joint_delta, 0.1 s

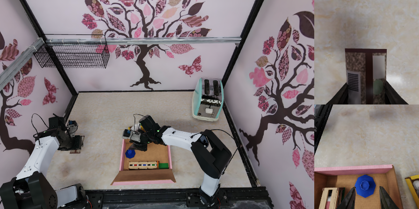R joints 46 101 62 -11 -32 -31, 244 71 104, 1 76 -65, 100 -2 0, 38. L joints 17 71 50 -50 4 12, 254 366 101, 33 3 -94, 7 -100 0, 50. Camera -143 -54 879, 65 -2 -76, -3 -100 0

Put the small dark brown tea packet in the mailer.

R457504625304485408501 L468479518466536561488
